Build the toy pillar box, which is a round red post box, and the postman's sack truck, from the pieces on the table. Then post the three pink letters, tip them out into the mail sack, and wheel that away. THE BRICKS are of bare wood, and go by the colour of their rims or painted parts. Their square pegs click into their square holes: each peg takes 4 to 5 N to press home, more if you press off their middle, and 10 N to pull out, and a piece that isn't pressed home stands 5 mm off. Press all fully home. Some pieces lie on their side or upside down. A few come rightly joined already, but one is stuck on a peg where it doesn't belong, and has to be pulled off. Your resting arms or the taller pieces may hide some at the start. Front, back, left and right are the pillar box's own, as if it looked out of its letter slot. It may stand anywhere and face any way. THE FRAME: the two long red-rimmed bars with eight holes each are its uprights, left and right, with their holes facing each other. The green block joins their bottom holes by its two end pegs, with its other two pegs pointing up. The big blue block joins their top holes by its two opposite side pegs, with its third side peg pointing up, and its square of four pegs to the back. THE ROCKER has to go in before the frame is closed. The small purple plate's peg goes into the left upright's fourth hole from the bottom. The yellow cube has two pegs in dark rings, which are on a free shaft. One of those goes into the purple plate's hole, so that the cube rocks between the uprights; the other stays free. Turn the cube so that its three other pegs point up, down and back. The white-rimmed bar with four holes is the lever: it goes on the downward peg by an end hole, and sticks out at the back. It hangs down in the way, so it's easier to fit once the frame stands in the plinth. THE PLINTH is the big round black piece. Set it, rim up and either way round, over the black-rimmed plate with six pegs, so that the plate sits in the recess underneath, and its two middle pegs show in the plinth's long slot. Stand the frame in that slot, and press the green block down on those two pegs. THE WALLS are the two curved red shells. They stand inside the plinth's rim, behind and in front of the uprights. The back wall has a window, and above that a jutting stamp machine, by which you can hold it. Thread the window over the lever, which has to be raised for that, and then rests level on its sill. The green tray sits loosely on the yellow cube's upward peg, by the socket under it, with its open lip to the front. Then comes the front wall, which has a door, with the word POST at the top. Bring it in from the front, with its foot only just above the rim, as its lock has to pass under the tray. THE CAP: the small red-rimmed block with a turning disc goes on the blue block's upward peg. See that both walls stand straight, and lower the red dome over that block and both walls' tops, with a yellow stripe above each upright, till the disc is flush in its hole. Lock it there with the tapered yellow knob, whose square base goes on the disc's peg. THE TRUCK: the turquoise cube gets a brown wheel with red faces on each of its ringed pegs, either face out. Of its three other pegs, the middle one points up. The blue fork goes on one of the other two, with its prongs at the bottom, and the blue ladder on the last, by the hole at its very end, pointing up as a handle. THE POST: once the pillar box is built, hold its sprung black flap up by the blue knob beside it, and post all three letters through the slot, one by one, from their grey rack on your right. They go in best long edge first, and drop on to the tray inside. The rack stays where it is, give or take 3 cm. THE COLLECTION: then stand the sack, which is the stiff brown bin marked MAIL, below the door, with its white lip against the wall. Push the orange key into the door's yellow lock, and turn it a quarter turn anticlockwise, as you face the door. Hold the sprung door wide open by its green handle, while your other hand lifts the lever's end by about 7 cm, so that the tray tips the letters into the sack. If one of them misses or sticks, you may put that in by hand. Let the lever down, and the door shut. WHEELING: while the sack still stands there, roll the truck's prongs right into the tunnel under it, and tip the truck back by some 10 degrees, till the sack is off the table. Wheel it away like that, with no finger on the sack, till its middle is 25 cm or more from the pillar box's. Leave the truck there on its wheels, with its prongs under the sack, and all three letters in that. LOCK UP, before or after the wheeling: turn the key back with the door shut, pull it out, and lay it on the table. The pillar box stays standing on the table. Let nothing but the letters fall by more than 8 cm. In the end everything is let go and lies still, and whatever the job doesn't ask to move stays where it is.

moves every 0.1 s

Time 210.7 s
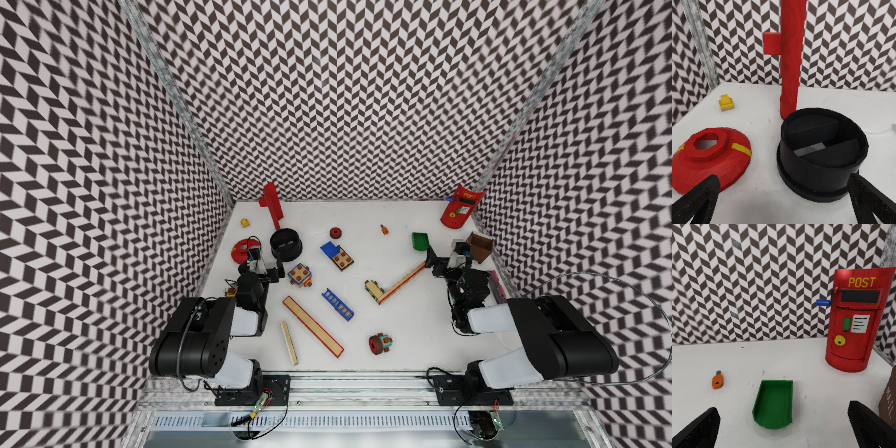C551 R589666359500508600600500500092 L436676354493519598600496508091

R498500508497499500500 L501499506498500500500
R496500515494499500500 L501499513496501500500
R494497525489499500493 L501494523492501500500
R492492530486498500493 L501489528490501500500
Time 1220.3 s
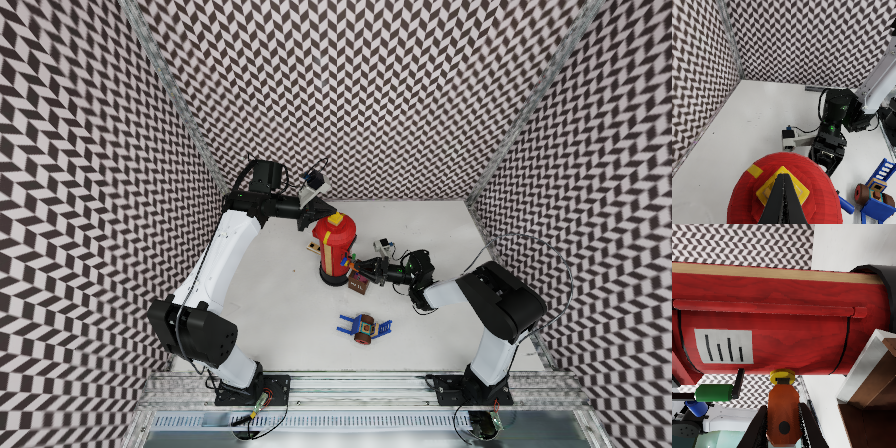C551 R512667338402504519506599510022 L498616350592535517518500402000

R503501497503501498490 L493551507482494511500
R502501498 L493551507482494511500
L493551507482494511500
L493551507482494511500
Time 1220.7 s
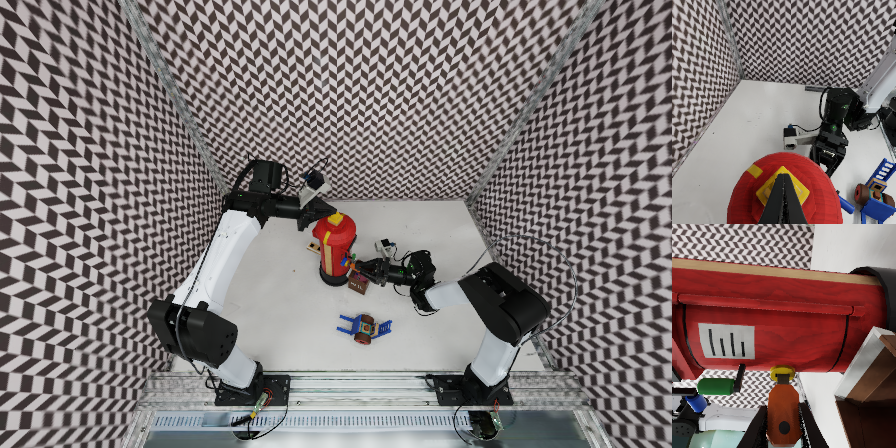C551 R513667338402504520507599512022 L498616350592535517518500402000

L493551507482494511500
R500500500496500502490 L493551507482494511500
R500500500492500504490 L493551507482494511500
R500500500493500504490 L493551507482494511500
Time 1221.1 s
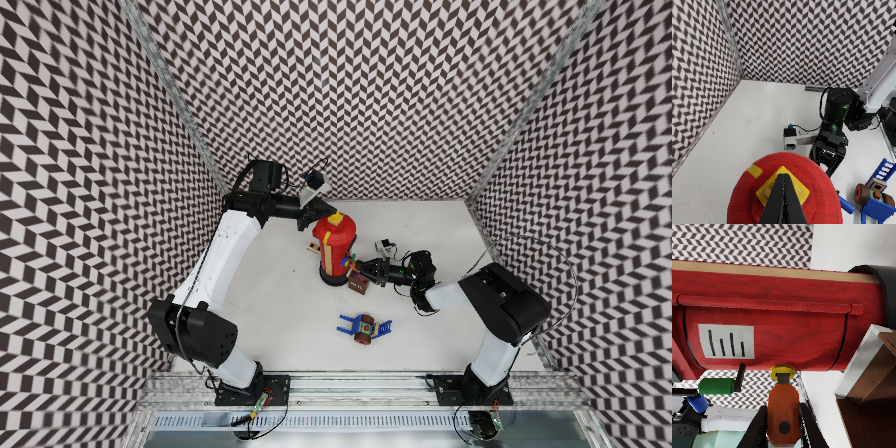C551 R513667338402504520506599509022 L498616350592535517518500402000

R501500500495500503490 L493551507482494511500
R501500499498500502490 L493551507482494511500
R502501499 L493551507482494511500
R503501498 L493551507482494511500
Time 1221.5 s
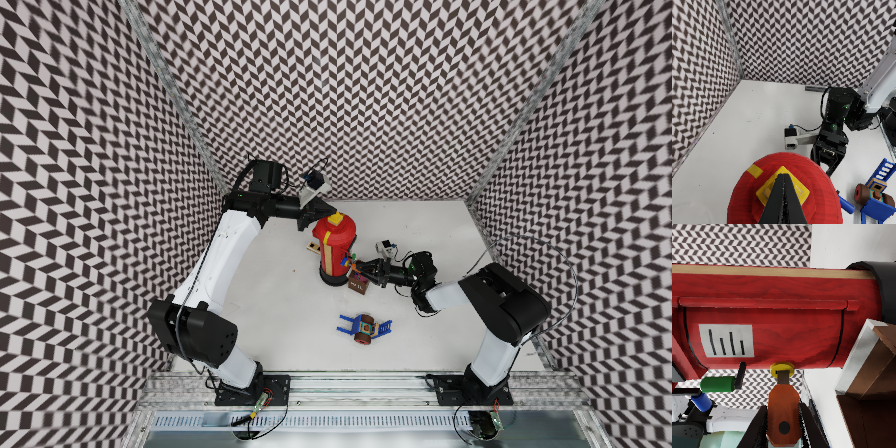C551 R514667338402504520505600507022 L498616350592535517518500402000

R504501498 L493551507482494511500
R505500497 L493551507482494511500
R505501497 L493551507482494511500
R505500497 L493551507482494511500
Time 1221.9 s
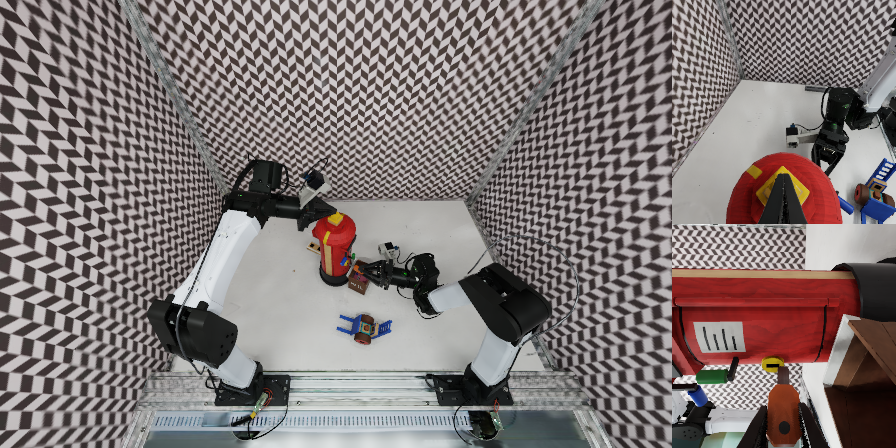C551 R516670337403505522506600504022 L498616350592535517518500402000

R503493495501498503490 L493551507482494511500
R502490494502497503490 L493551507482494511500
R502488493503497503490 L493551507482494511500
R500485494505496504490 L493551507482494511500
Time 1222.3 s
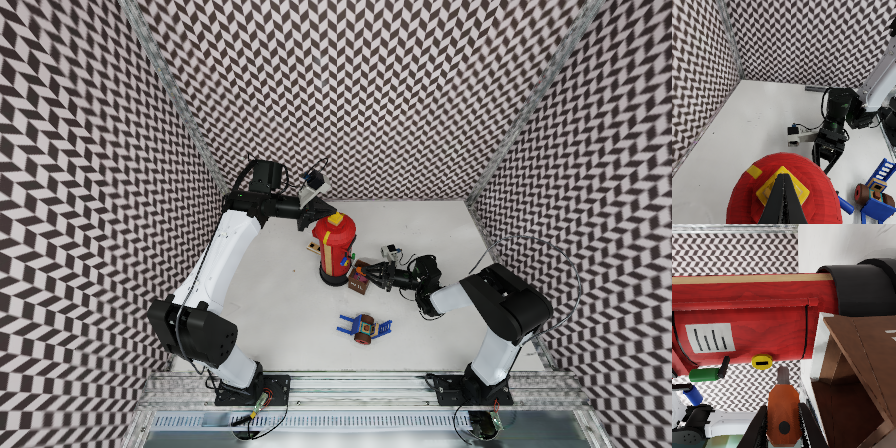C551 R518672337403507524508600501022 L498616350592535517518500402000

R498484495505496504490 L493551507482494511500
R496484495505496504490 L493551507482494511500
R496484495505496504490 L493551507482494511500
R496484495506496504490 L493551507482494511500
R496484495506496504490 L493551507482494511500
R496484495506496504490 L493551507482494511500
R496484495506496504490 L493551507482494511500
R496484495506496504490 L493551507482494511500
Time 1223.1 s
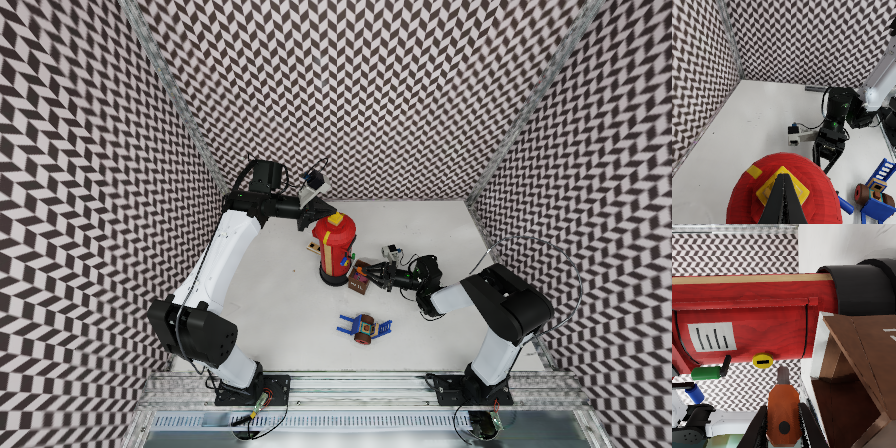C551 R519671337403507523507600501022 L498616350592535517518500402000

R496485495505496504490 L493551507482494511500
R497487497504497503490 L493551507482494511500
R498490498503498502490 L493551507482494511500
R498493499502499502490 L493551507482494511500
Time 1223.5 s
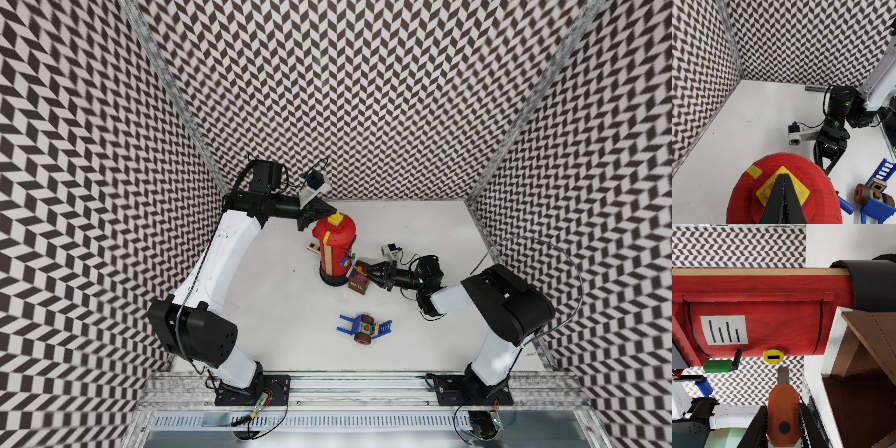C551 R518669336402504521505600504022 L498616350592535517518500402000

R498494500 L493551507482494511500
R499495500 L493551507482494511500
R499497500 L493551507482494511500
R498497500 L493551507482494511500
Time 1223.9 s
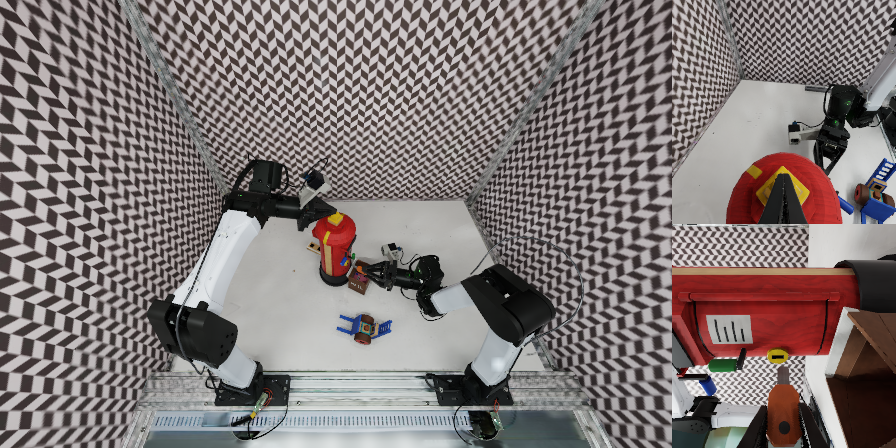C551 R518668336402503521504600504022 L498616350592535517518500402000

R499498500 L493551507482494511500
R499498500 L493551507482494511500
R498498500 L493551507482494511500
R498498500 L493551507482494511500
R499498500 L493551507482494511500
R499498500 L493551507482494511500
R498498500 L493551507482494511500
R499498500 L493551507482494511500
R499498500 L494543506485495509500
R499498500 L495535505488496507500
R498498500 L496526504491497505500
R499498500 L498517503494498503500
R499498500 L498511502496499502500
R499498500 L499506501498499501500
R499498500 L499501500499500501500
R499498500 L500497499501500500500
R499499500 L500497499
R499499501 L500497500
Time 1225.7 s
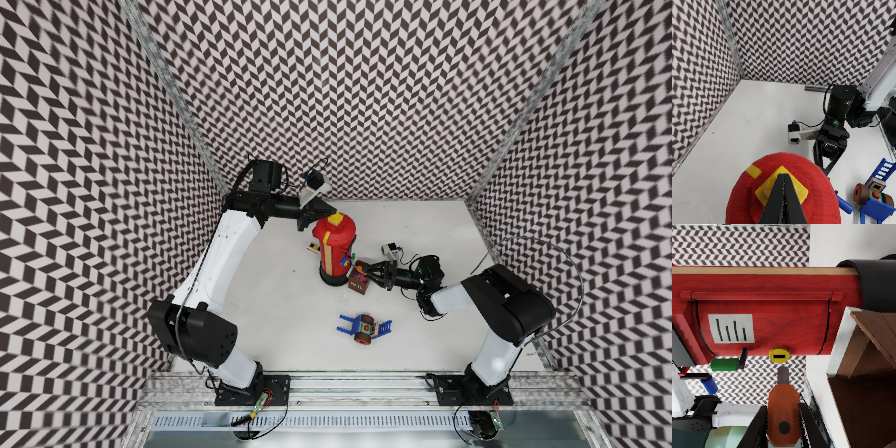C551 R518668336402503521504600505022 L498615350592535516518500402000

L500497500
L500497500
L499497500
L499497500
L499497500
L500497500
L500497500
L500497500
L500497501
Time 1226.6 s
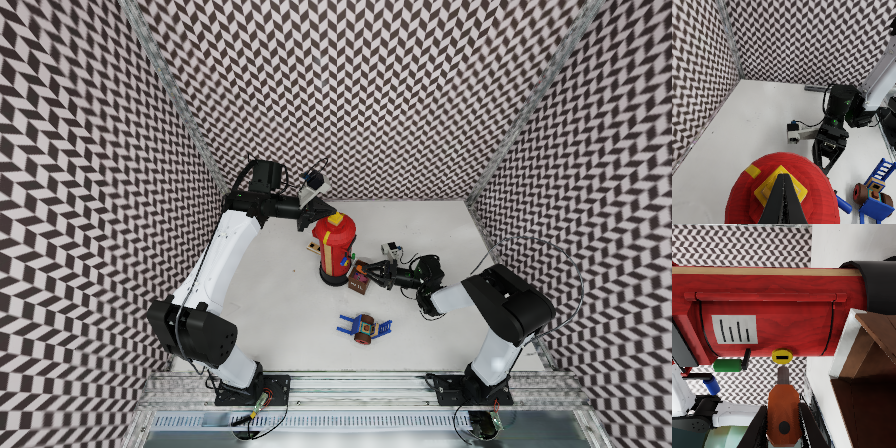C551 R518667336402502521503600505022 L498615350592535516518500402000

L500497501
L500497501
L500497501
L500497501
L500497501
L500498500
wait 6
R503500498
R507500497
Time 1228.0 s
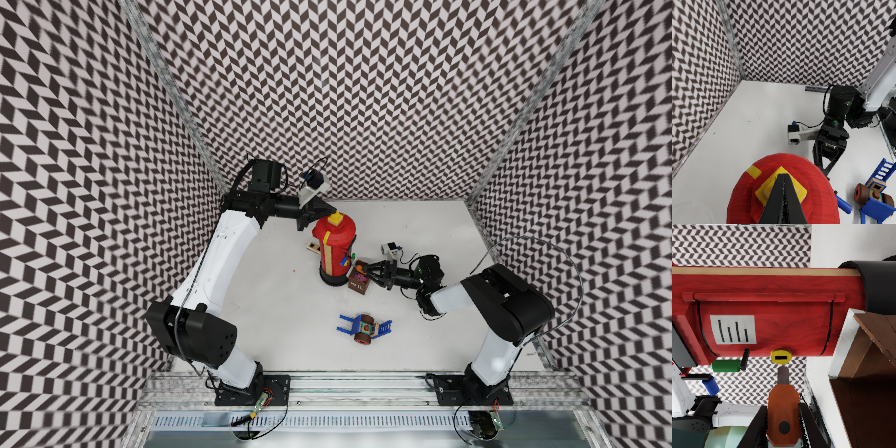C551 R518668336402502521503600505022 L498615350592535517518501402000

R511501494
R515502491
R517500493501502498490
R517495496504502498490
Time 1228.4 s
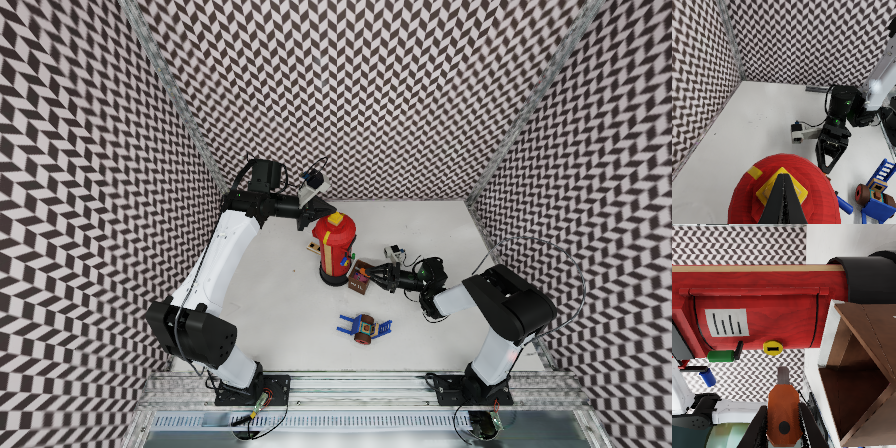C551 R521670335402503521504600503022 L498614350592535517518501402000

R516489501509503497490
R515489504511504495490
R515491506512505493490
R516491507514505492490
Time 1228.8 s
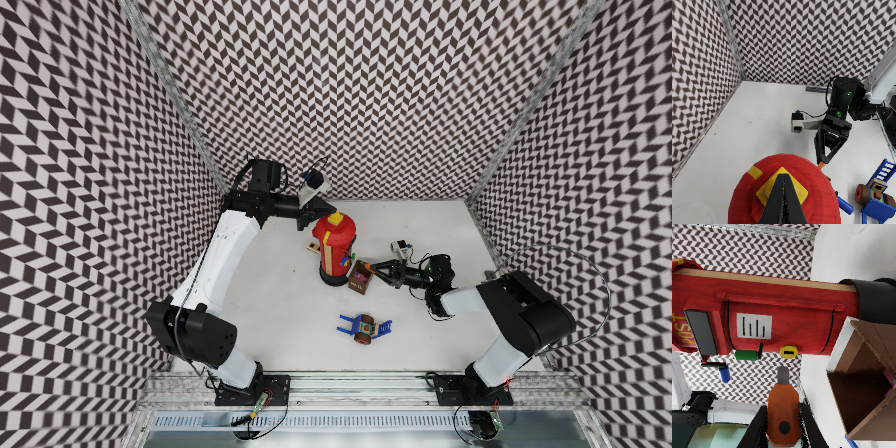C551 R525665337403504525507599515022 L498615350592535517518501402000

R519489510516506490490
R521487512519507488490
R524482513523508485490
R527479514526508483490
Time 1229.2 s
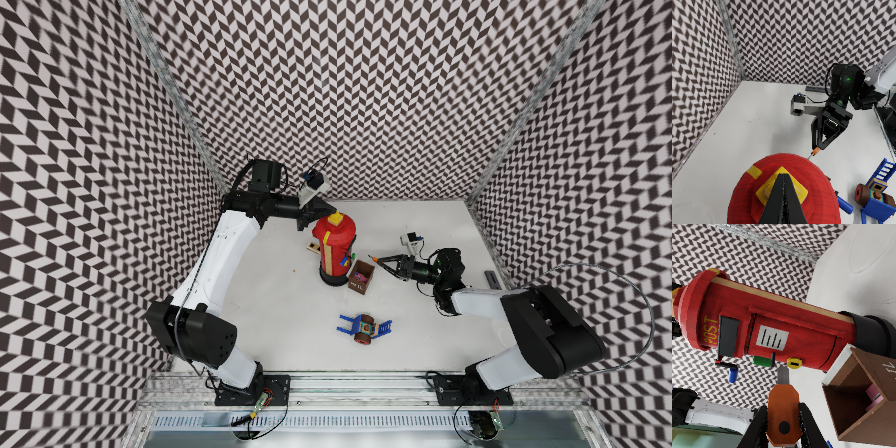C551 R531659340405507532518592533022 L498615350592535517518501402000

R530480512527509480490
R532483509527509478490
R530498511526508476490
R527512514526508475490
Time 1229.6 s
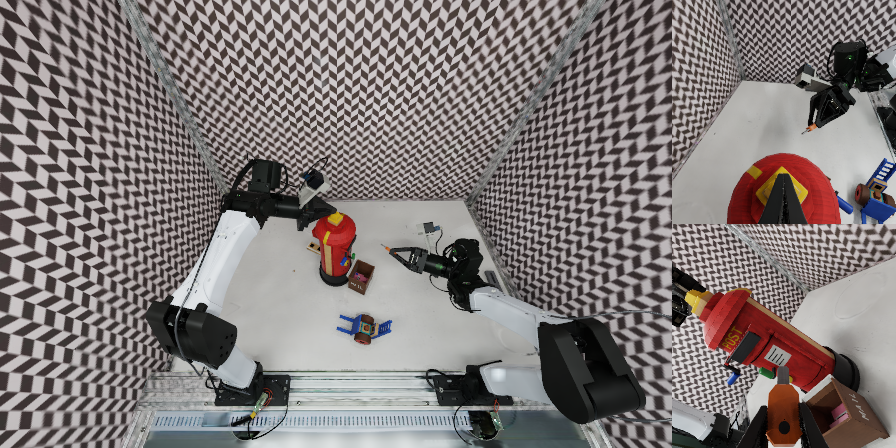C551 R539651343410511541534576555022 L498615350592535517518501402000

R520537521525507473490
R516552526525506472490
R514560527525506472490
R515557526526505473490
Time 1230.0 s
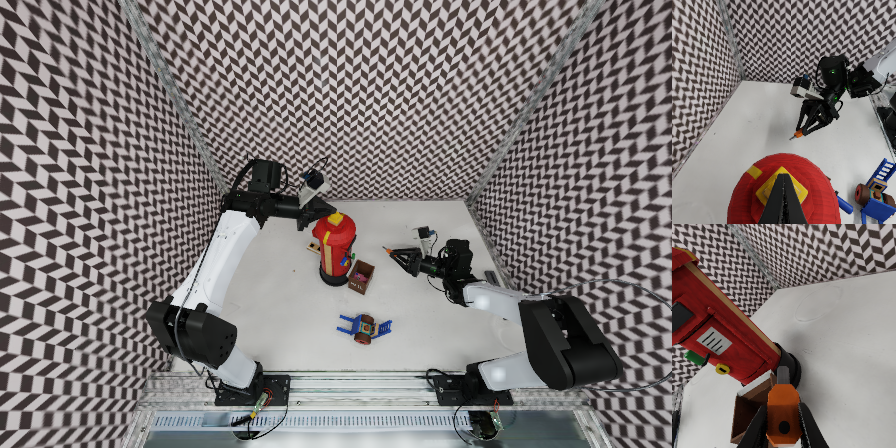C551 R544667351417525550555549567022 L498615350592535517518501402000

R515545520526504475490
R515538516525503477490
R514531512522502480490
R513529509519502482490
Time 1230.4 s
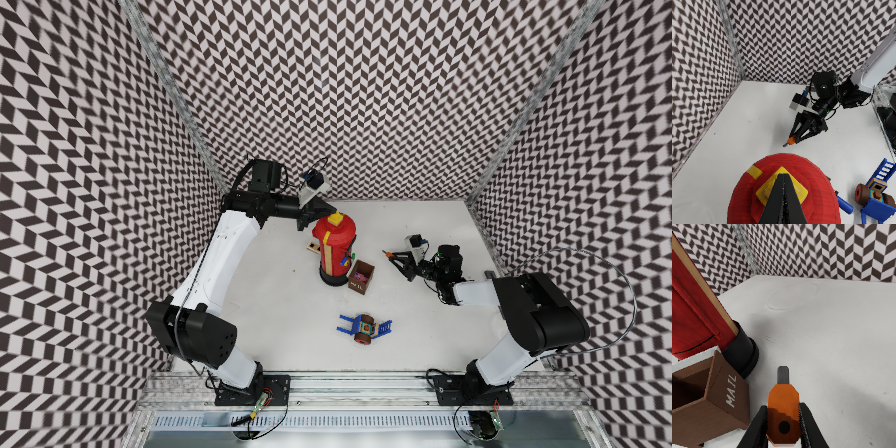C551 R546680356423531556563523574022 L498615350592535517518501402000

R512526507516502484490
R512524504513502485490
R511520503511502487490
R510519502509501489490
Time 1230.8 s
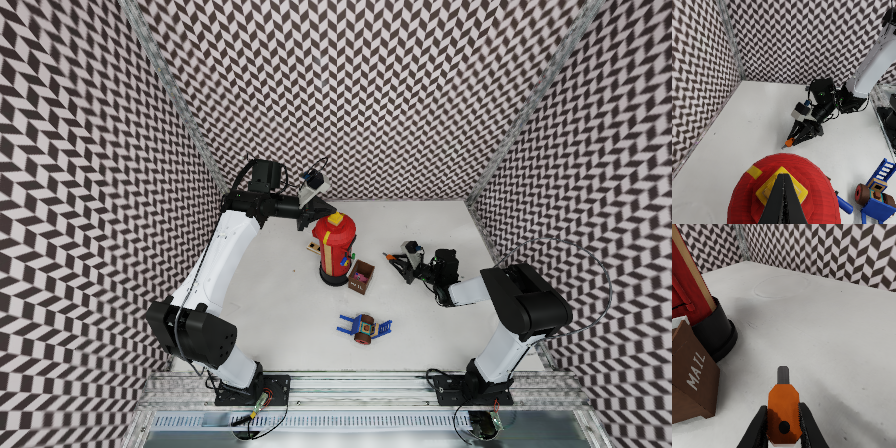C551 R548686358427533560565507576022 L498615350592535517518501402000

R509519500507501492490
R508519499504501494490
R507517498503502496490
R506514498502502497490
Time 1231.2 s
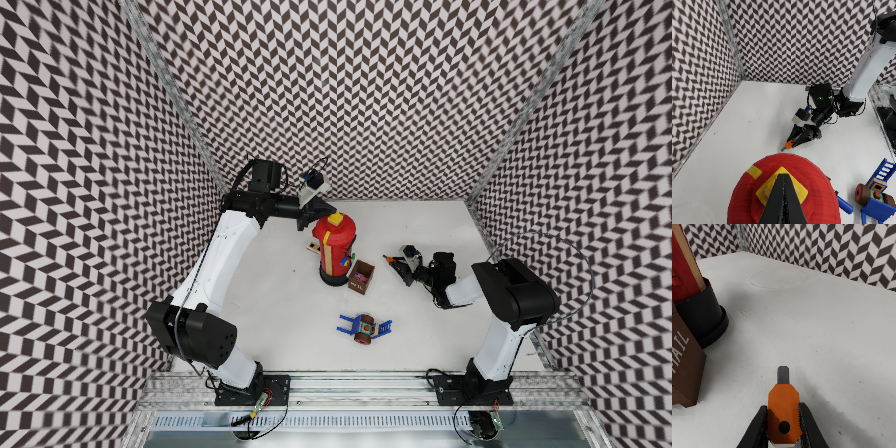C551 R549692358429534562565499576022 L498615350592535517518501402000

R505513497501502498490
R505512497
R505511497
R505511497
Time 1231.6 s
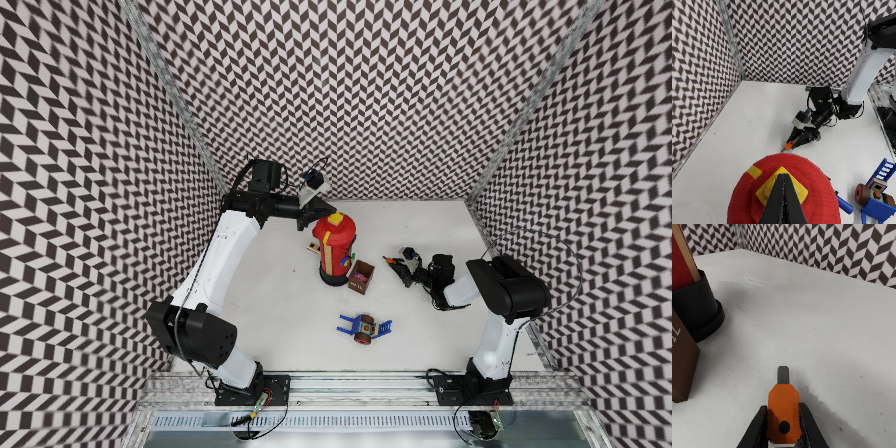C551 R549694358429533562565497576022 L498615350592535517518501402000

R505510497
R505510496
R505508496
R504506496
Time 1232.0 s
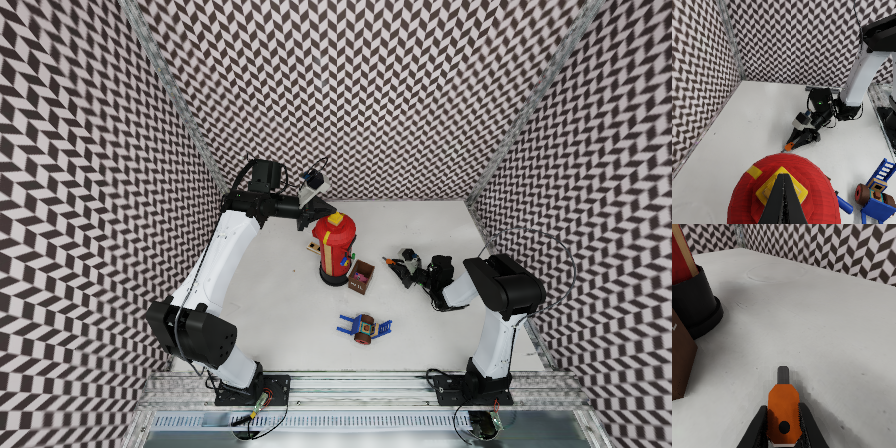C551 R549696359429533562565497576022 L498615350592535517518501402000

R504506496
R505506496
R505506496
R505507496
R505507496
R505507496
R504506496
R504506496
R505506496
R505506496
R505506496
R504506495
R504506496
R505506496
R505506496
R505506496
R505506496
R505506496
R504506495
R504506496
R505506496
R505506496
R505506496
R504505497
R504504499499501499490
R505505498
R506506497498501498490
R506507497498501497490
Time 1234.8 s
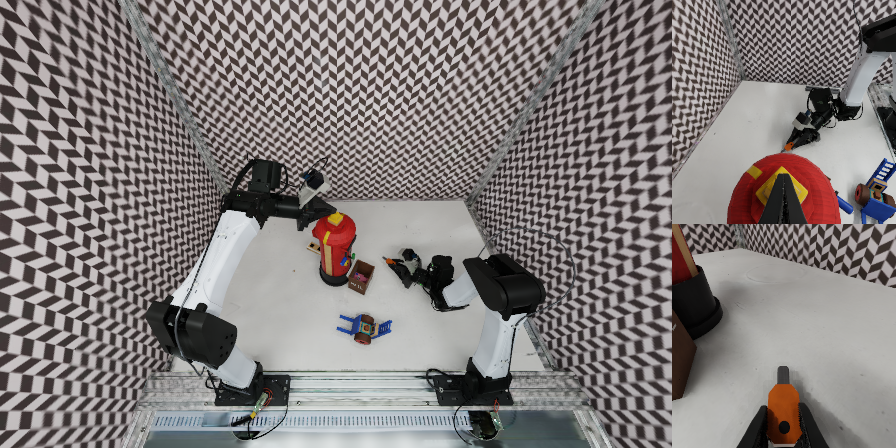C551 R549696359429533563565496576022 L498615350592535517518501402000

R506508496497501497490
R505507496497501498490
R505506496497502498490
R505505497498502499490
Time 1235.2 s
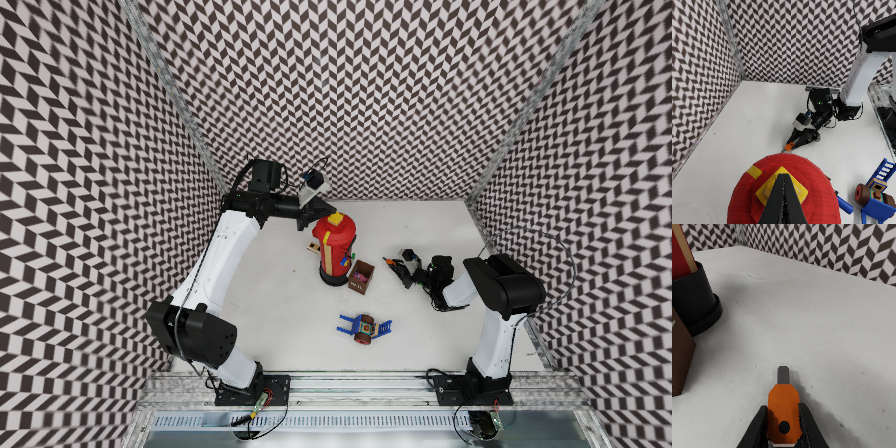C551 R549696358430534563565496576022 L498615350592535517518501402000

R505505497498502499490
R505505496498501499490
R505505496498501499490
R505505496498501499490
R505505496498501499490
R504505496498501499490
R504505496
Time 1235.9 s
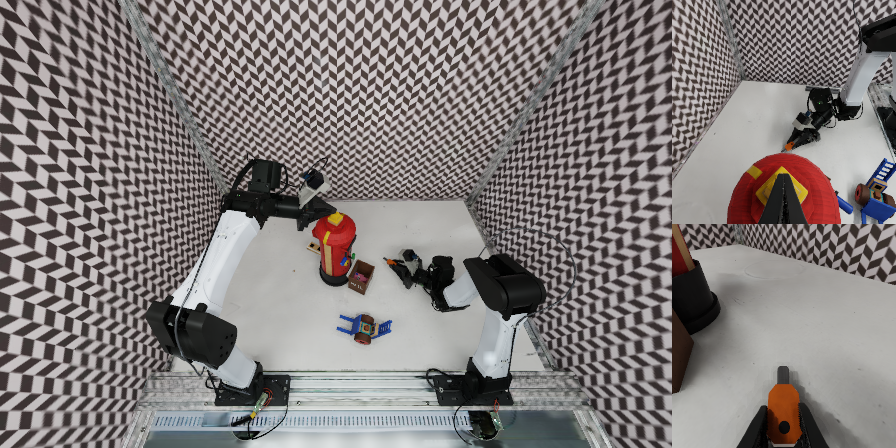C551 R550697358430534563566496575022 L498615350592535517518501402000

R502504497
R502503497
R501503497
R501503497
R501503498
R501503498
R501503498
R501503498
R501503498
R501503498
R501503498
R501502498
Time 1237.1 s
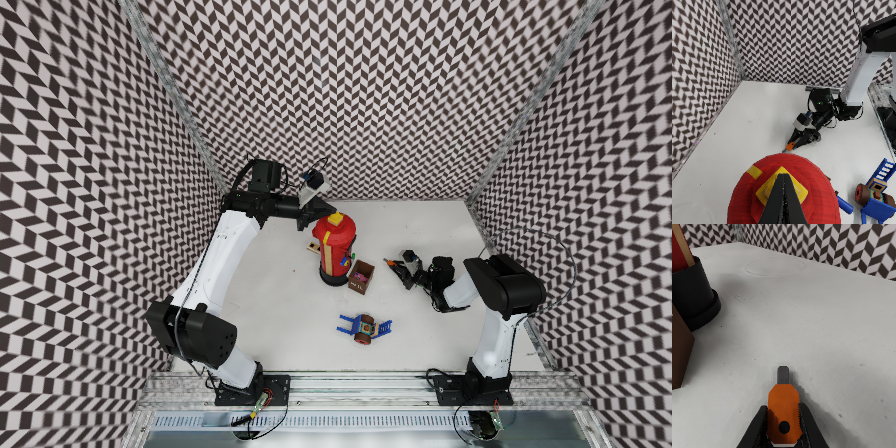C551 R550697358430535563566496575022 L498615350592535517518501402000

hold
hold
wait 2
R501499501500500500522
R501499501500500500522
